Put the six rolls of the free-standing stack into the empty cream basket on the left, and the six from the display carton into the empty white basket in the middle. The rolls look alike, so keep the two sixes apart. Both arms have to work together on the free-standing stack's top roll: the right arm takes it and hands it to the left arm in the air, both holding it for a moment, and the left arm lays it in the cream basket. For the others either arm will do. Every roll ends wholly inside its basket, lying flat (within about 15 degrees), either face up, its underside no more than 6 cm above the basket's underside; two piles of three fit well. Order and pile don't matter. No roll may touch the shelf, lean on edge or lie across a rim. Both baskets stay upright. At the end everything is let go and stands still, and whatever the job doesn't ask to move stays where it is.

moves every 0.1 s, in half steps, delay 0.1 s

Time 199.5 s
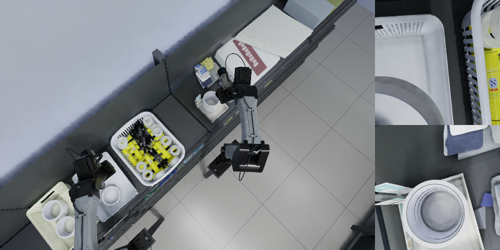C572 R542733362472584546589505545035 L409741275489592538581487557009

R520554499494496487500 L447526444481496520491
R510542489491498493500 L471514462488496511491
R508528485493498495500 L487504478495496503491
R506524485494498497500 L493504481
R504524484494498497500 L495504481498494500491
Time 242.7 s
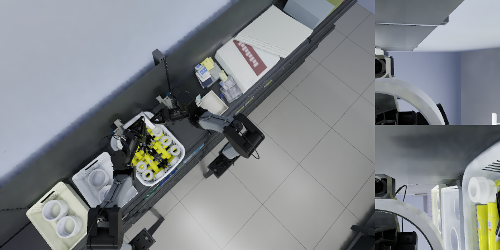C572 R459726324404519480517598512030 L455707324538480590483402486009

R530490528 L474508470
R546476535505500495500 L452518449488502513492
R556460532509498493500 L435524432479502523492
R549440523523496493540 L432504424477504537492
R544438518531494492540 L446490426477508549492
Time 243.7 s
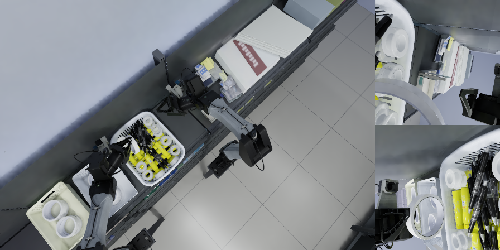C572 R475714331413546482541588524091 L438726303538543582517410539009

R543440522540500489500 L432488448482516570492
R530466514527500494500 L422500449480514572492
R519486509515502496500 L416508448478512574492
R512498504506502497500 L413514446474512573492
R512500502 L409520443470512575492
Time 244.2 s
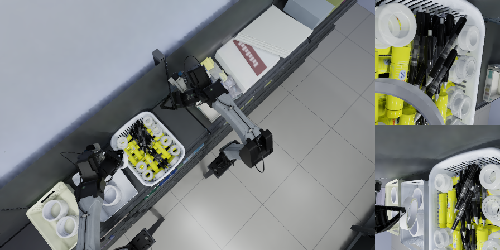C572 R479707334415552489544580540092 L427732289524574562550435557009

R512498502 L403528442466510574492
R510498501 L400538438462508571492
R508496501 L394548433456506571492
R506496499 L391552426452506570492
R504496499 L400542434462506557492
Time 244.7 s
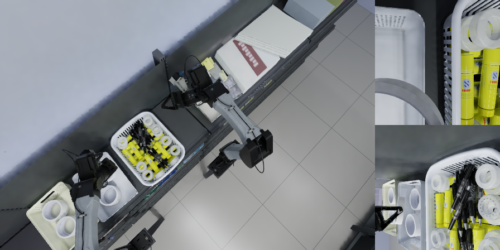C572 R480707334416553490545580540092 L413740277494592539572477565009

L412532435472504543492
L441528447480502526492
L465520463486502516492
L481508477492502511492
L484506482495502507492
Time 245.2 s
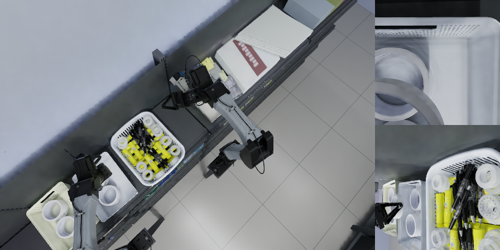C572 R480706334416553490545580540092 L404744271479593530575495565009

L488506482495500505492
L488508482495500503492
L490504486
L493500491
L497496495
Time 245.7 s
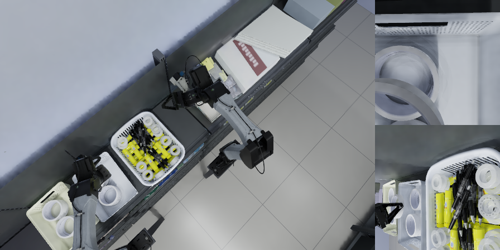C572 R480706334416553490545580540092 L402745269478594528576499565009

L498494498
L498494500
hold
hold
hold
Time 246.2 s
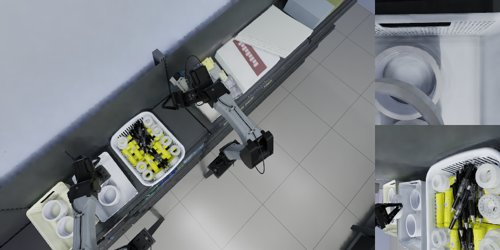C572 R480706334416553490545580539092 L402745269478593528576499565009

hold
L495520509
L487538518
L485568518
L486596514492500497492
L494598503488502496492
L498582498489502494492
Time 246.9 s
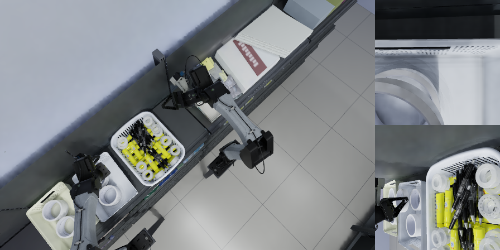C572 R480706334416553490545580539092 L398754273476592532575497566009

L502550498490502497492
L502532498492502497492
L504524499492502497492
L504524499494502497492
L504524499494500497492
L504524499494500497492
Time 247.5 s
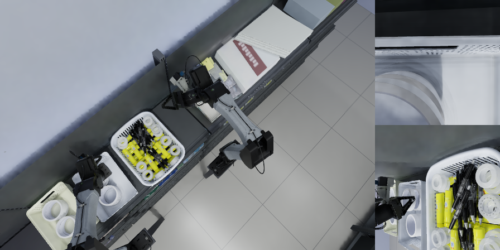C572 R480706334416553490545580539092 L398758273476592531576498565009

L505520497494500497492
L504512499
L504504501
hold
hold
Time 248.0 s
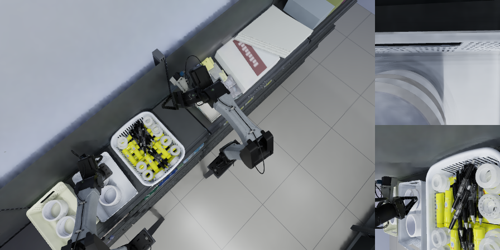C572 R480706334416553490545580539092 L398760273477593528576499565009

L500502500500500498528
L500502500500500498528
L499474508504500501519
L496448518508500501500
L493398507508500503500
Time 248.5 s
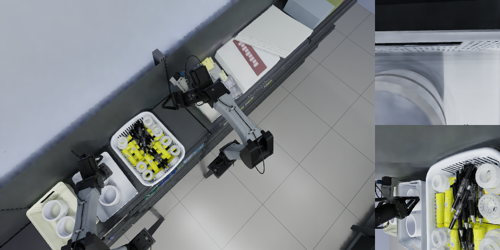C572 R480706334416553490545580539092 L398760272478594526576500565035

L490352503512500504500
L485320478517500506500
L478308455521498509500
L476316428519498509540
L477328418515500506540
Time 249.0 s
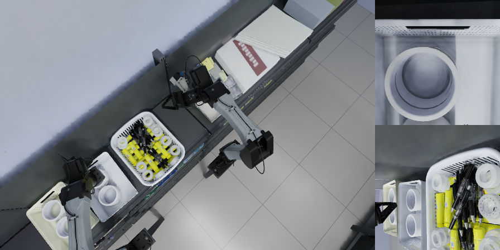C572 R480706334416553490545580539092 L397734262476594525574501568056

L477336414515502506535
L479340414517504508517
L483346419519506509508
L485350419519508511500
L490378440517510508500
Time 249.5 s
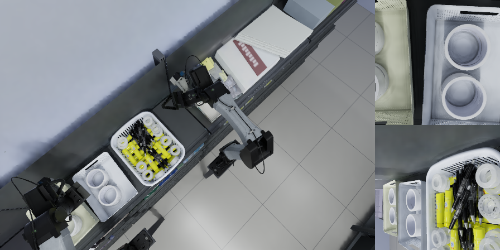C572 R480706334416553490545580539092 L391706241473593525570501571091

L496406457513510508500
L505442478509510505500
L505464493508510503500
L506478499508508501500
L506478499508506501500
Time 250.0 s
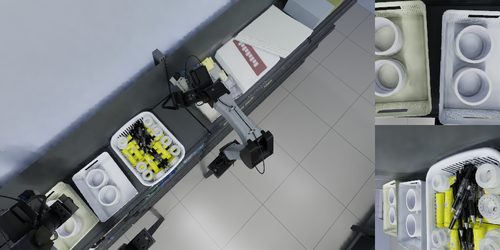C572 R480706334416553490545580539092 L390697236472592529572500569091

L506480501508504501500
L506480501508504501500
L506484499506502501500
L504488499
L504492499
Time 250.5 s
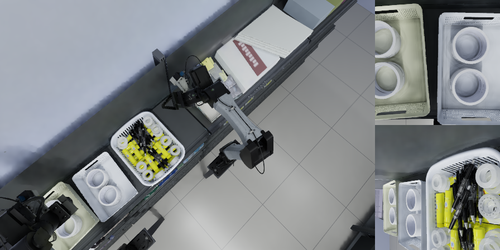C572 R480706334416553490545580539092 L390695236473591532573498568091

L502494498
L503496496
L503496496
L500496498
hold
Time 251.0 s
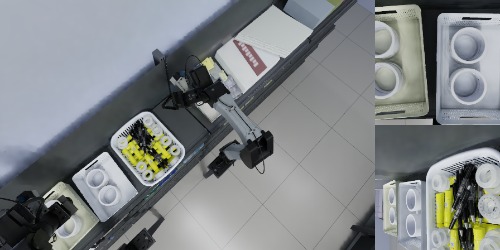C572 R480706334416553490545580539092 L391694236472591532574498568091

hold
hold
hold
hold
hold
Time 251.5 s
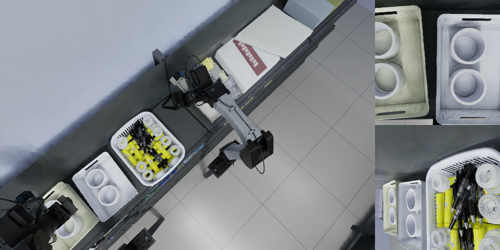C572 R480706334416553490545580539092 L391694236472590533574498568091

hold
hold
hold
hold
hold
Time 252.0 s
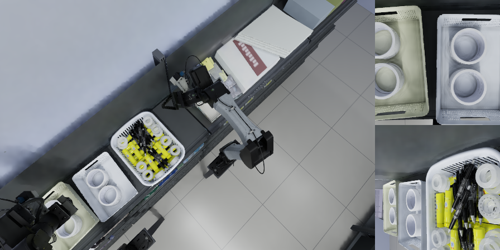C572 R480706334416553490545580539092 L391694236472590533574498568091

hold
hold
hold
hold
hold
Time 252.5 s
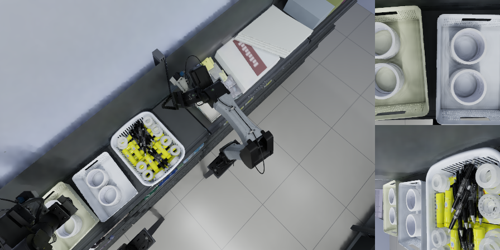C572 R480706334416553490545580539092 L391694236472590533574498568091

done
